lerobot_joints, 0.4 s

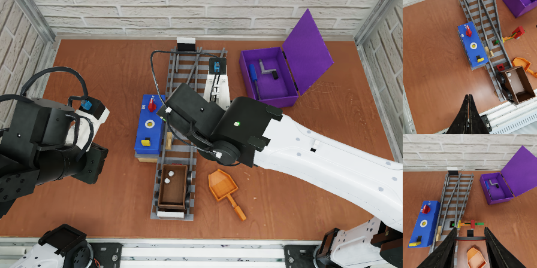R joints 60 96 89 -55 44 49, 301 -27 230, 76 -6 -64, -4 -100 4, 47. L joints -24 51 58 -65 -1 -1, 201 222 200, 48 -19 -86, -37 -93 0, 0. Camera -6 6 716, 44 0 -90, 1 -100 0
{"right_j1.pos": 60.2, "right_j2.pos": 95.9, "right_j3.pos": 89.2, "right_j4.pos": -55.0, "right_j5.pos": 44.4, "right_j6.pos": 49.4, "right_grip.pos": 52, "left_j1.pos": -23.6, "left_j2.pos": 51.1, "left_j3.pos": 58.3, "left_j4.pos": -65.3, "left_j5.pos": -1.4, "left_j6.pos": -1.1, "left_grip.pos": 0}

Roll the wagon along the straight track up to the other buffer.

{"right_j1.pos": 49.5, "right_j2.pos": 93.9, "right_j3.pos": 87.1, "right_j4.pos": -48.7, "right_j5.pos": 31.6, "right_j6.pos": 36.7, "right_grip.pos": 48, "left_j1.pos": -28.3, "left_j2.pos": 52.6, "left_j3.pos": 58.9, "left_j4.pos": -65.4, "left_j5.pos": -4.3, "left_j6.pos": -6.2, "left_grip.pos": 0}
